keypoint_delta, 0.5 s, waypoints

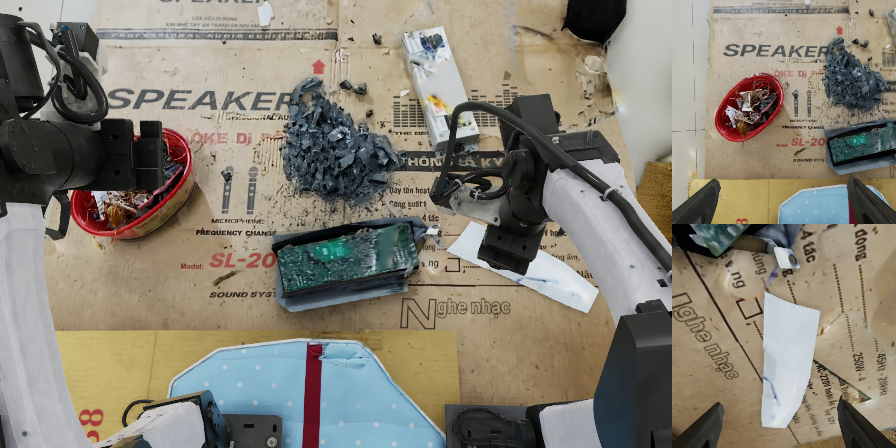R 192 758 264, -1 100 5, 38 -4 92, 78. L -258 519 282, 0 87 49, 100 1 -3, 92. Camera 854, -5 93 36, 100 5 0

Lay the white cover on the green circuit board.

R549545493490496485515503495 L500500500500500500500500500
